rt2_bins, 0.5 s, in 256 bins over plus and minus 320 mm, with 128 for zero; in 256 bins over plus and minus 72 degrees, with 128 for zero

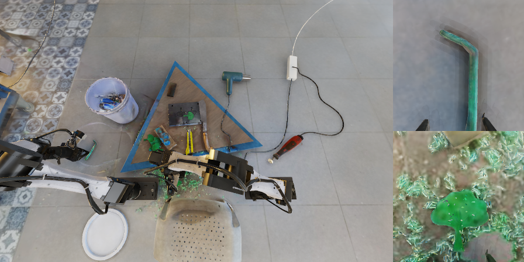R 65 130 31, -30 2 -95, 11 99 -1, 40. L 191 658 39, 20 -6 -98, -37 -93 -2, 40. Camera 60 30 799, 31 0 -95, 0 -100 0

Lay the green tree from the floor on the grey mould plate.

0 128 129 124 128 128 128 145 129 129 127 129 128 128 144
